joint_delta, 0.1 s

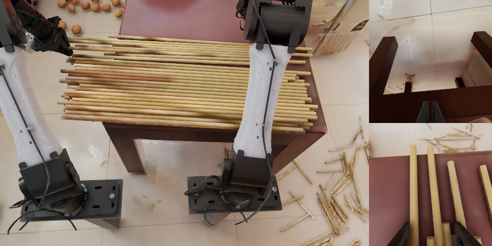R joints -10 137 104 -57 41 89, 426 -365 19, -12 -64 -76, -99 15 2, 54. L joints 19 142 113 -66 22 -64, 446 264 -7, 3 -38 -92, 99 -9 7, 6. Camera -124 -36 608, 46 -6 -89, -5 -100 4

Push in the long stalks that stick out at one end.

R503495501503561489501 L518504578411500511501
